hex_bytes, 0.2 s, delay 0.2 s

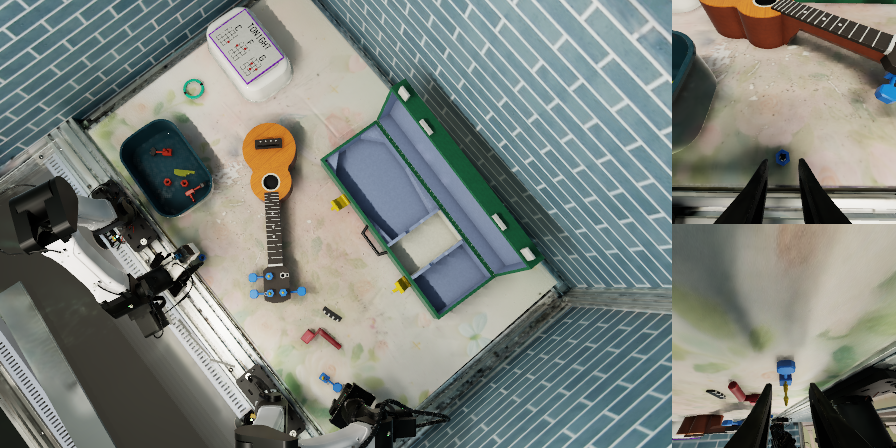R 16 1227 -261, -28 95 17, -57 -2 -82, 36. L -350 1222 63, 55 69 46, 64 0 -77, 31. Camera 1269, 0 99 13, 100 0 0

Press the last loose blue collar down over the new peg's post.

8037FC7FF8008008009AB800800800800800800AAA
